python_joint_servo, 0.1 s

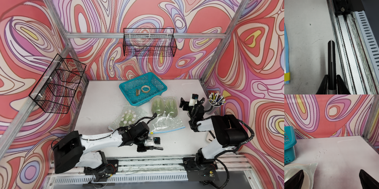R joints 4 92 22 61 6 3, 406 -302 127, 99 -5 -16, -6 -100 -4, 90. L joints -62 74 37 -19 23 29, 80 -1 78, -11 -64 -76, -99 15 1, 13. Camera -141 67 862, 63 -2 -77, -3 -100 1
right.servo_j([0.067, 1.614, 0.378, 1.067, 0.102, 0.051])
right.gripper.move(0.090)
left.servo_j([-1.087, 1.297, 0.650, -0.327, 0.406, 0.511])
left.gripper.move(0.013)

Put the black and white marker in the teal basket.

left.servo_j([-1.078, 1.286, 0.667, -0.336, 0.426, 0.513])
left.gripper.move(0.000)
